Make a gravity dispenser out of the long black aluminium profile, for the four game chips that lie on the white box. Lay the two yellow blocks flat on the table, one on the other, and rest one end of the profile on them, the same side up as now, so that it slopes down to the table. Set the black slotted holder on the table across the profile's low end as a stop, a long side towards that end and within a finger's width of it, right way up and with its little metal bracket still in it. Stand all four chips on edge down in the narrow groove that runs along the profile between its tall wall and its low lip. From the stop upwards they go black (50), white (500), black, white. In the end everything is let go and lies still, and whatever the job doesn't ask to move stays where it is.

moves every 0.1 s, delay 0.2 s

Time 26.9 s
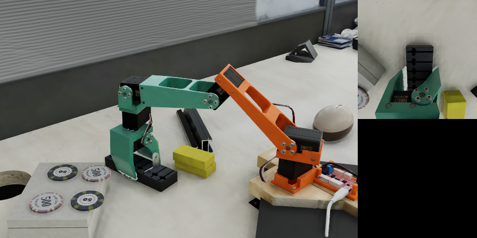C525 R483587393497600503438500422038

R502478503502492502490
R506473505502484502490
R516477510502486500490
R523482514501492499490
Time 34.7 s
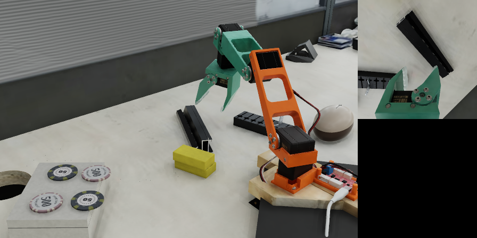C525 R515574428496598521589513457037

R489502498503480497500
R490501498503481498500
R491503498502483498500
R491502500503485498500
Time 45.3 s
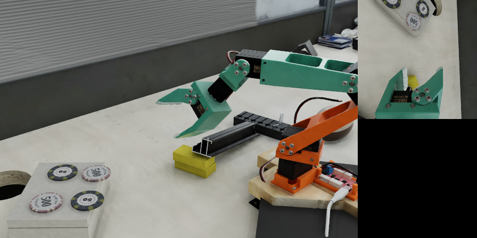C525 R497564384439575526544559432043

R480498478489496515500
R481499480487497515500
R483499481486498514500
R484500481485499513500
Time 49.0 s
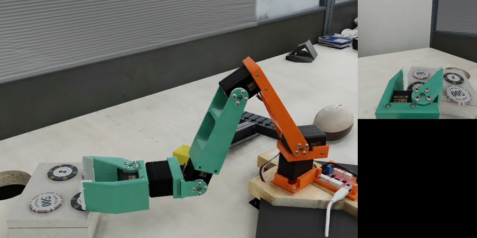C525 R469570358402499482518500402043

R501502500500500499460
R501502500500500500460
R500502500500500500464
R500502500500500499464
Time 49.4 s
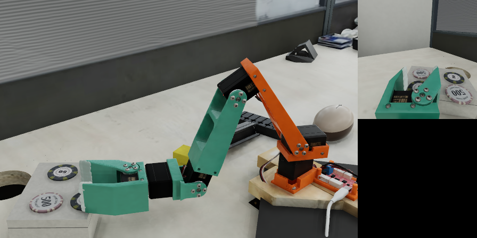C525 R469571358402500482518500402037

R500502500500500499464
R501496502501501494490
R501489504502502489490
R505485509506503487490
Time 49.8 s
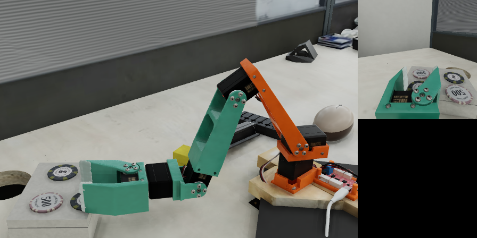C525 R469571358402501482518500402037

R509487513510504486490
R512489517511505486490
R514490519511506485490
R517492522510507485490
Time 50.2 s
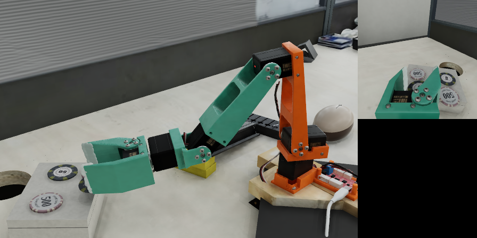C525 R471565361403521486515505401037

R518492524509508486490
R519494526507510486490
R519493526506511487490
R520495527506512488490
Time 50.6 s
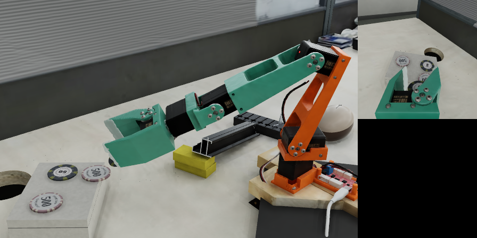C525 R478562370410544501506514401037

R521496527505513488490
R520496526503513488490
R520496526503514489490
R520497526502515490490
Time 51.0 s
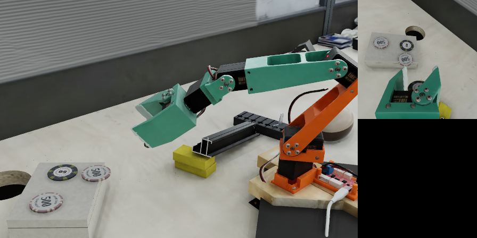C525 R487562381424563518492519402037

R519497525501515491490
R519498524499515490490
R519500524498516490490
R519501524498515490490
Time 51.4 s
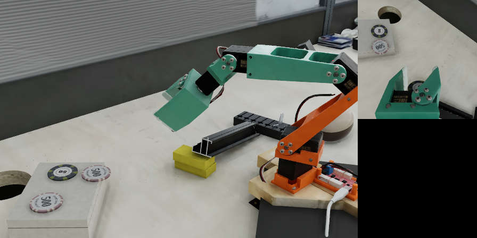C525 R494562390439573532476522405037

R520503523496515489490
R520503523495515490490
R520503522494514490490
R520505522492513489490
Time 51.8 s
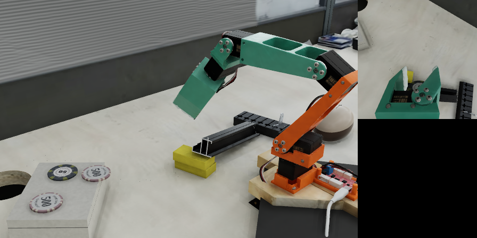C525 R503562401461582541455522414037

R520506523491512490490
R520509523489511490490
R520510522488509491490
R512506513493504494490
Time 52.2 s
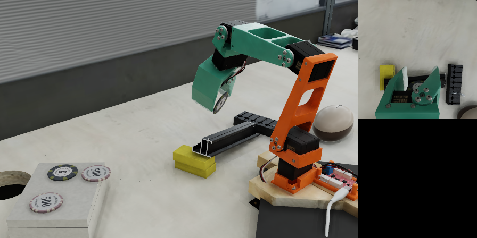C525 R511564410479590537443520420037

R510506510493502496490
R512510511490502495490
R511510511490503495490
R507505507494501497490
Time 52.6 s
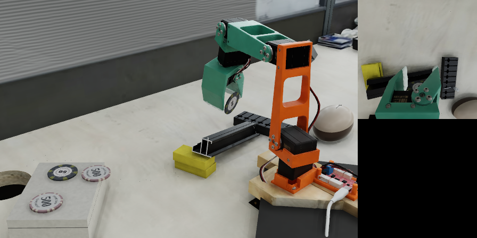C525 R517569417493597524437514424037

R506506505495500498490
R506507504495499498490
R505506504495499498490
R505505503495499498490
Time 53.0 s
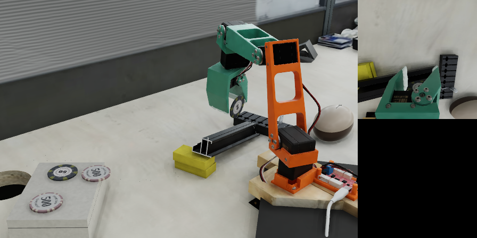C525 R519572420497599514436509424037

R505505503495499498490
R505505503495500499490
R505505503495499499490
R504503502497499499490
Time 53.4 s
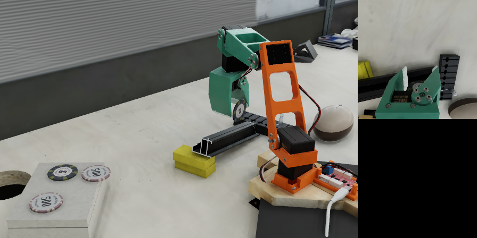C525 R520575421500600507436505423037

R502501501
hold
R502499500
R502500500
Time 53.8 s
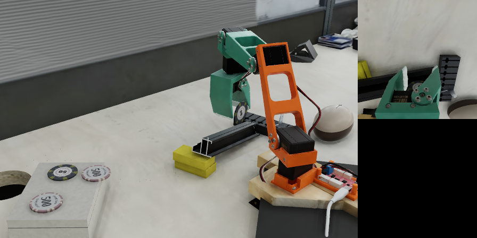C525 R521576422501600504436503423037

R502500500
hold
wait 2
R498503499498496500490
R496506498497493499490
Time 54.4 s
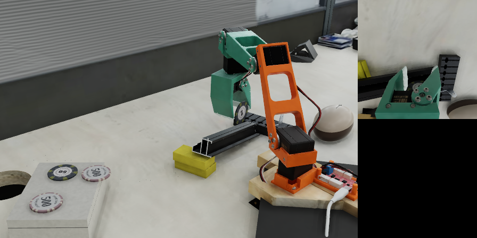C525 R521576422501600504437504423037

R497505498498495499490
R498504499
R498506499500500500490
R497507499
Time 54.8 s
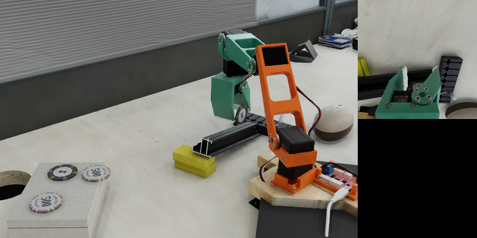C525 R521577422501600501440502420037

R497507498
R497507498
R497504499
R497501499
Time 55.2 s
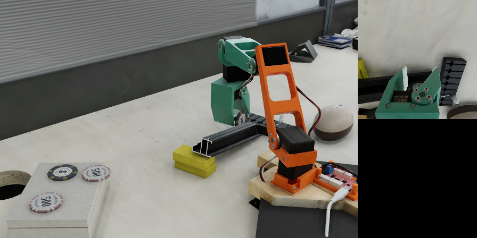C525 R521579421502600500441501420037

R497501499
R498501499
R497500499
R498501499
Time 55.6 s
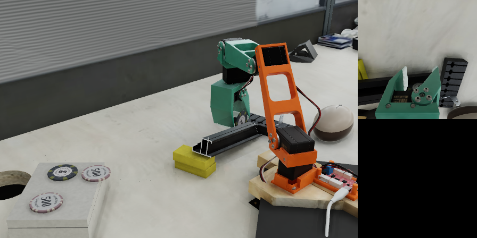C525 R521580421502600500441501419037

hold
hold
hold
R499500500499500500514
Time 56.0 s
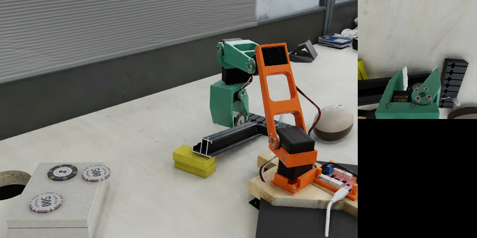C525 R521580421502600501441501419037

R499500500499500500508
R500500500500500500506
hold
hold
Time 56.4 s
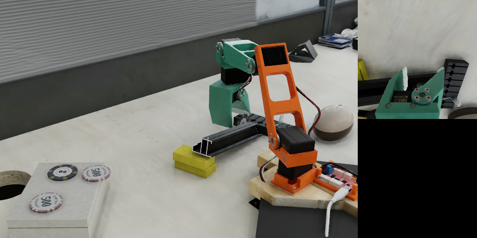C525 R521580421502600501441501419045

hold
R500492502503501501500
R500483503505501501500
R497478505511499503500
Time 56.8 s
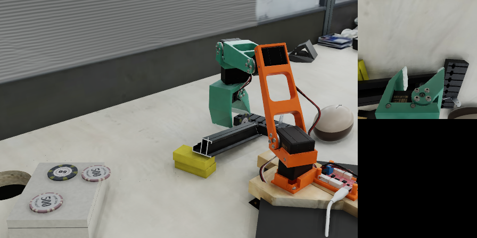C525 R521580421502600501441501419045

R494476507518498505500
R488480496517496506500
R484483485515495506500
R482485481514495508500
